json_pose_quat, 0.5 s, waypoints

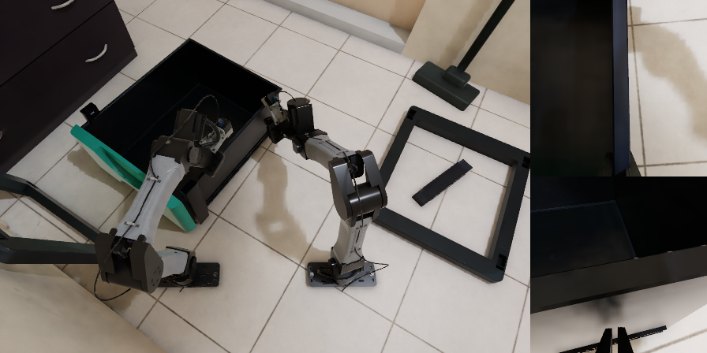R 467 -14 139, 65 57 -50, 66 -75 -1, 6. L 288 133 196, 41 -28 -87, -59 -81 -2, 10. Camera -179 -5 994, 46 0 -89, 0 -100 0
{"right": {"position": [0.467, -0.014, 0.139], "rotation": [0.178, -0.812, -0.305, -0.465], "gripper": 0.006}, "left": {"position": [0.288, 0.133, 0.196], "rotation": [0.072, 0.918, -0.300, 0.247], "gripper": 0.010}}

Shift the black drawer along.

{"right": {"position": [0.519, 0.020, 0.146], "rotation": [0.228, -0.774, -0.380, -0.452]}, "left": {"position": [0.311, 0.107, 0.196], "rotation": [0.044, 0.954, -0.162, 0.249], "gripper": 0.000}}
